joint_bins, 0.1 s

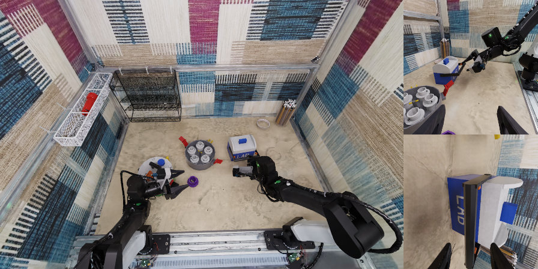R joints 26 74 25 18 12 -82, 339 -185 97, 84 17 -52, 51 8 85, 45. L joints -3 54 8 46 70 0, 206 137 195, 31 -95 0, -95 -31 0, 64. Camera -113 60 882, 63 -1 -78, -3 -100 -1

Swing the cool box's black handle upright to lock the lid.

128 128 128 128 128 128 124 128 128 128 128 128 128 176
